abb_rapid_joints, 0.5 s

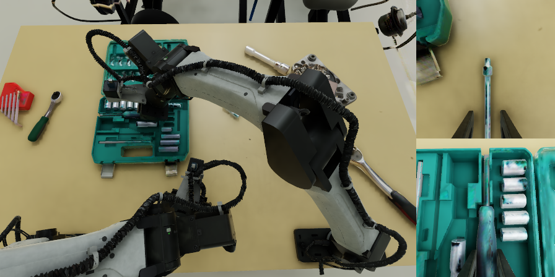R joints 48 142 119 -42 -21 -38, 336 160 28, -1 54 -84, 100 1 0, 22. L joints -82 94 47 -32 -24 -64, 110 32 14, 42 -11 -90, -26 -97 0, 30. Camera 67 -3 554, 34 -2 -94, -2 -100 1
T_ROB_R: MoveAbsJ [48.4,141.5,118.6,-41.6,-21.4,-37.6], vmax, fine, tool0;
T_ROB_R: g_MoveTo 22.3;
T_ROB_L: MoveAbsJ [-81.6,93.9,46.9,-32.3,-23.6,-64.3], vmax, fine, tool0;
T_ROB_L: g_MoveTo 30.3;

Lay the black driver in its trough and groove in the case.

T_ROB_R: MoveAbsJ [48.4,141.3,117.9,-41.2,-21.3,-37.6], vmax, fine, tool0;
T_ROB_R: g_MoveTo 37.3;
T_ROB_L: MoveAbsJ [-81.5,93.9,46.9,-32.3,-23.7,-64.2], vmax, fine, tool0;
T_ROB_L: g_MoveTo 14.8;
